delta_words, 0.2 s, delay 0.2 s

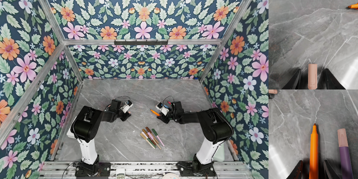R 190 889 470, -57 72 41, 61 3 79, 42. L -56 889 491, 53 73 44, 65 -1 -76, 42. Camera 903, -1 77 64, 100 1 0

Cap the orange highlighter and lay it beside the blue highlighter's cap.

R right 1 away 1 tipaway 0 close 5 L right 0 tipaway 0 close 4
